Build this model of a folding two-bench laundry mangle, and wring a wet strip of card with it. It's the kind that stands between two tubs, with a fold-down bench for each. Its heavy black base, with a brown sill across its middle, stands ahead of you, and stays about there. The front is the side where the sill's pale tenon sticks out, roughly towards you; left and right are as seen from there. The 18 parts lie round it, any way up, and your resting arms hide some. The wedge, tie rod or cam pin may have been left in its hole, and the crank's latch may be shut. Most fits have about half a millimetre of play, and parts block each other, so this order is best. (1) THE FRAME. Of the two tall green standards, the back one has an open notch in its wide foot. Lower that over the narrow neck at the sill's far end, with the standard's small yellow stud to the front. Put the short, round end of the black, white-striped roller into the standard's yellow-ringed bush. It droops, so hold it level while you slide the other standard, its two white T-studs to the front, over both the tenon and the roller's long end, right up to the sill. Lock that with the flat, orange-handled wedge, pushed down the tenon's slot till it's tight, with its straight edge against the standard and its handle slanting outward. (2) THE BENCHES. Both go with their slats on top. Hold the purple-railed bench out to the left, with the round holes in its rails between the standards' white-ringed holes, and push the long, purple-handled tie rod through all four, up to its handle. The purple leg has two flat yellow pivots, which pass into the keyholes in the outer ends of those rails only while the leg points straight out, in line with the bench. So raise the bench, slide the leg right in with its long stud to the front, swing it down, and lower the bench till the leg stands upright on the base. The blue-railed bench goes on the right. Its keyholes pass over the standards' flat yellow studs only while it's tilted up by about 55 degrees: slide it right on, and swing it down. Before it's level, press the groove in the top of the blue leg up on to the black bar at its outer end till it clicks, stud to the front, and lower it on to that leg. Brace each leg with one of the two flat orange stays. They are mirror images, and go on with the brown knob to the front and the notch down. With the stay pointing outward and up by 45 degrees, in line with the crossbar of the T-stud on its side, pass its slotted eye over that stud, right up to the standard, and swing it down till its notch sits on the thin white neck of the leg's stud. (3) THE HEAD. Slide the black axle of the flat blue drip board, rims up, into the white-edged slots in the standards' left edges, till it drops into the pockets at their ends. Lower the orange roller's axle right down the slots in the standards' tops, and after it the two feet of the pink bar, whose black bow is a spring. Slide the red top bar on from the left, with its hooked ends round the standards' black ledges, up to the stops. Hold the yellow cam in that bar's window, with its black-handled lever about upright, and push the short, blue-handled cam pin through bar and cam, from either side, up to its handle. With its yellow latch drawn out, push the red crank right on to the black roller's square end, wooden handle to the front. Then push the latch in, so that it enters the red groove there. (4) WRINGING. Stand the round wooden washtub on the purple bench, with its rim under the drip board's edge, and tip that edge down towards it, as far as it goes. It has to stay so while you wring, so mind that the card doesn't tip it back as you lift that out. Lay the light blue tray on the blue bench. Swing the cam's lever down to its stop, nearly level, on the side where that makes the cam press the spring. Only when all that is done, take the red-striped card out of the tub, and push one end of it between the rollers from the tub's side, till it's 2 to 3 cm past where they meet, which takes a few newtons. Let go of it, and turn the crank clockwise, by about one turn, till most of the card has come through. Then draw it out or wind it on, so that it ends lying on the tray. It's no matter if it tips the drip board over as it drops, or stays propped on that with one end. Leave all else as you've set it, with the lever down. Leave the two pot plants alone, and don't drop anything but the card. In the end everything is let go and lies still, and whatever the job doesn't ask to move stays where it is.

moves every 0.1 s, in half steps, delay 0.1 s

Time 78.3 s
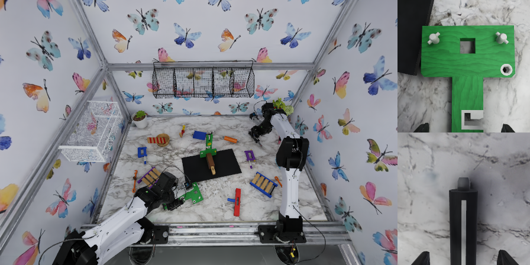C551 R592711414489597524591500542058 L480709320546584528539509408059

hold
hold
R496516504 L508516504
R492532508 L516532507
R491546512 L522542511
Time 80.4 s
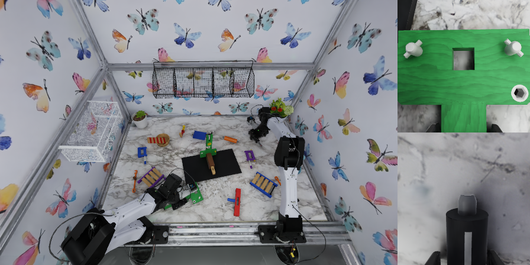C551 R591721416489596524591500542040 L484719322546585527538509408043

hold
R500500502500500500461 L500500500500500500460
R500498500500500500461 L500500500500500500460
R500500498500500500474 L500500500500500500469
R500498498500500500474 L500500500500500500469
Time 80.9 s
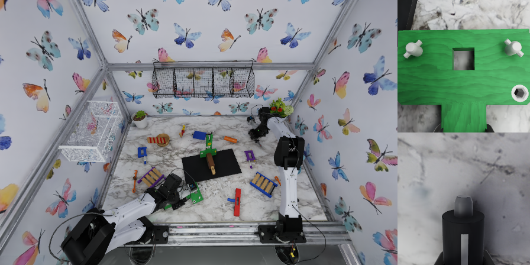C551 R591721417489596524591500542028 L484719322546585527538509408031

R500498498500500500474 L500500500500500500469
R502488498 L500490500
R504480498 L500480500
R504466498 L500466500
R504452500 L502454502
R504444500 L506438508
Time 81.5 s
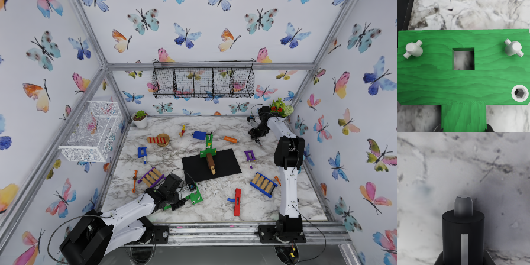C551 R591719417489596524591500542028 L483718321545585526538508408031

R504440496 L506430508
R504458492 L504448504
R502482490 L502466500
R503504486492500502490 L500484498
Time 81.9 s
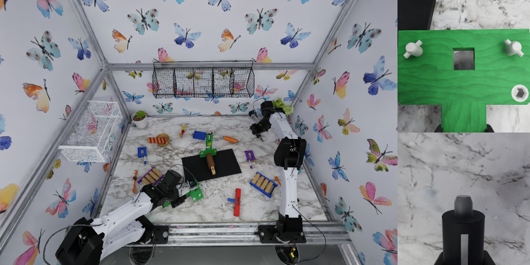C551 R591710418489596527591499542028 L484710322546585527538509408031

R502506490 L502486502
R502504494 L506482508
R502500496 L506480510
L508482510504500496490
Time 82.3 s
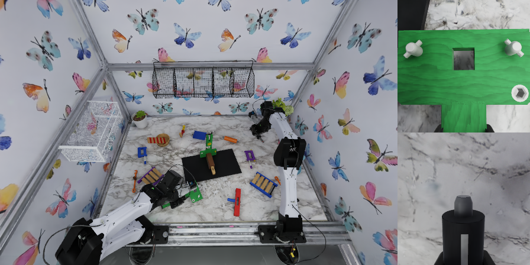C551 R591710417489596524591500542028 L483710321545586525538508408031

L506486506
L504492502
L502496500
hold
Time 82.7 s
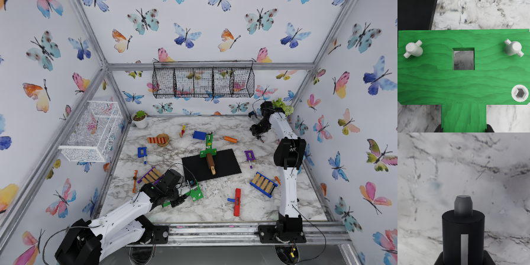C551 R591710416488597523591501542028 L484708322546585527538509408031

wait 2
R500480492508504502490 L494500506505506512490
R499462484516506507490 L487498513511514527490
R476452467517510517490 L489494520514518533490
R453424472525514523490 L493496520514520537490
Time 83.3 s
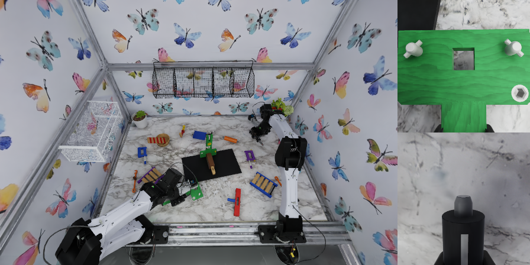C551 R590714411487597520591504541028 L484707323543586528535513407031

R441414483529518529490 L493498516514520535490
R426426493526520535490 L493496518514522537490
R408442498522518541490 L493494522516524541490
R422458502518514535490 L493496518512520535490
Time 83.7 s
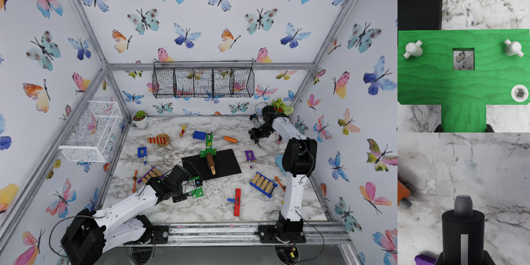C551 R583706406477593528593513534028 L486704326533589531522524405031

R420458500516514539490 L495496518512522535490
R418448498516514543490 L493496518514522539490
R430446499516512537490 L493498514512520535490
R422438496516510541490 L495494516512520537490
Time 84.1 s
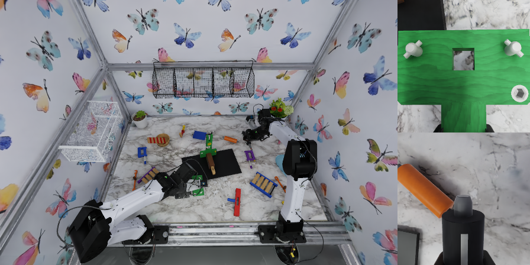C551 R571706403463587532592529527028 L488702329524591533506533406032

R418436490514510543490 L493494518512522539490
R430442489512508539490 L495496516510520535490
R425440480510506541490 L495494516512520537490
R423436476510506545490 L495494514514522539490
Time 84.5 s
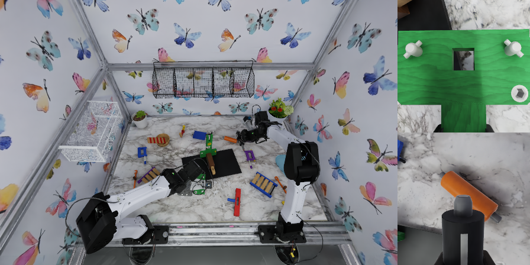C551 R560703400450580534587544523028 L490699332516591537492539408032

R433440477508504540490 L495496514512520537490
R429436471506502542490 L497494516512520537490
R427434467506500544490 L497492518514522541490
R436440465504500538490 L497494514512520537490
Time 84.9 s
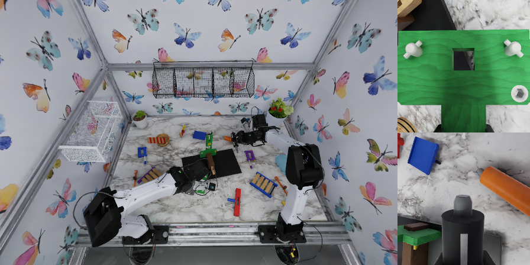C551 R550699394437570534578560519028 L493697334508591542476542413032

R434436457502498540490 L499494514514520539490
R436434453502496542490 L499496516514522541490
R442438451502496538490 L499498516512520539490
R443438445500492540490 L501498516514520539490
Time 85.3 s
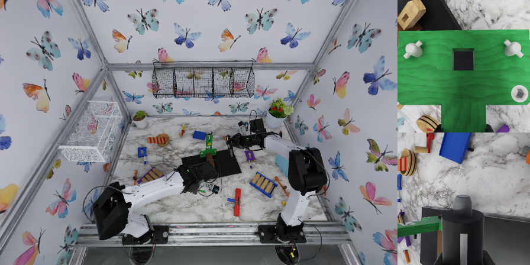C551 R541696386426560531566573515028 L496694336502588547461544419032

R443436441498490540490 L501498514516520541490
R451440442498490538490 L503500512514520539490
R453440434496488538490 L503500514514520541490
R455440428494486538490 L503500514516520541490
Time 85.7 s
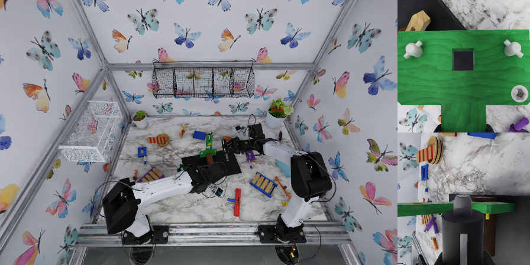C551 R533692377416549524553584511028 L500693337496585552447542427032

R459442430494486536490 L503500514516520541490
R455446428494484534490 L507502512516522543490
R451450426492482534490 L511500513518524547490
R461456440497484528490 L506500510516520541490
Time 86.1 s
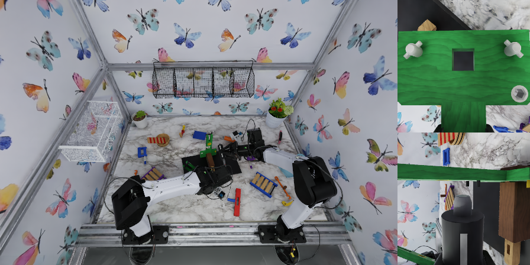C551 R527688366409538515539592506028 L505693338491581558434539436032

R451478470499486522490 L508498508518520543490
R444496501501490516490 L510496510520522547490
R452504508503492512490 L508498510518518541490
R463506530504496508490 L512500507520520543490
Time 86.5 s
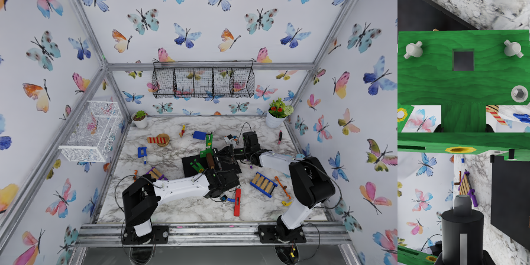C551 R519689360405531507531595502028 L510692339487575565422533447032

R473488553510500508490 L512498507522522549490
R480474549514500509490 L526496503524526553490
R489476529514500507490 L530498501524528553490
R496482508510498504490 L512498503520520543490
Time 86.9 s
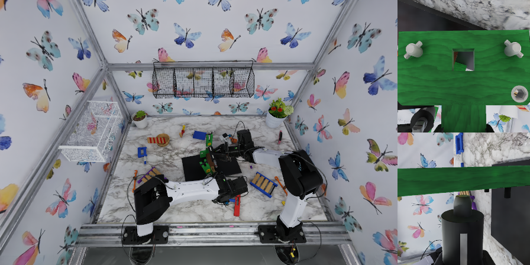C551 R515691366405530506530595500028 L516692338485569571413525457032

R498484504510498504490 L504498502520516541490
R498484504508498504490 L504496502518514537490
R498484504508498504490 L508498502518514537490
R498486504508498504490 L506500500516512535490
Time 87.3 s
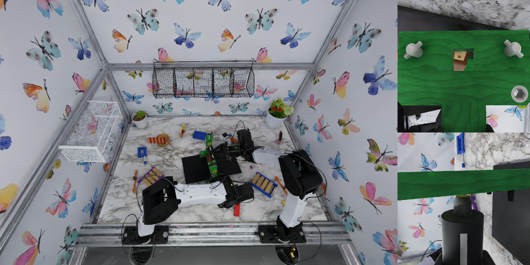C551 R515690366405529505530596501028 L521692337485562577406515469032

R498488504508500502490 L494502502515508531490
R498490502506500502490 L492502504515506529490
R500494502 L492502502515508529490
R500496502 L498502500515508529490
